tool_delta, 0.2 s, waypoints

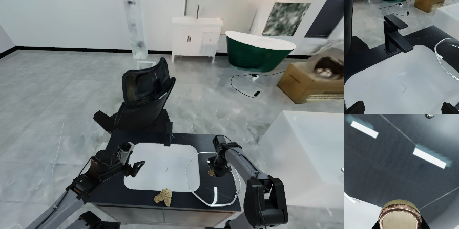R 246 801 339, -3 100 1, 39 2 -92, 34. L -164 659 350, 60 44 67, 76 -8 -64, 91. Camera 876, 1 71 70, 100 -1 0

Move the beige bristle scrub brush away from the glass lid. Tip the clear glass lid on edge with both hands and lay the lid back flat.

R500505492497502504466 L478480488508493502501
